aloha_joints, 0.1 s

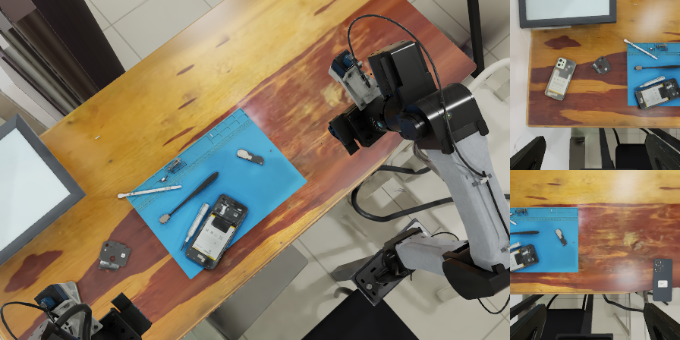R joints -13 78 99 -85 -6 -11, 274 -272 317, 45 0 -89, 0 -100 0, 92. L joints 13 77 99 -84 6 11, 276 276 326, 48 2 -87, 2 -100 -1, 92. Camera 152 61 1090, 20 -17 -97, -65 -76 0
[0.228, 1.346, 1.736, -1.463, 0.096, 0.185, 1.00, -0.221, 1.359, 1.722, -1.482, -0.101, -0.190, 1.00]

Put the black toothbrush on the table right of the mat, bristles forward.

[0.228, 1.346, 1.736, -1.463, 0.096, 0.185, 1.00, -0.187, 1.378, 1.716, -1.480, -0.095, -0.204, 0.57]
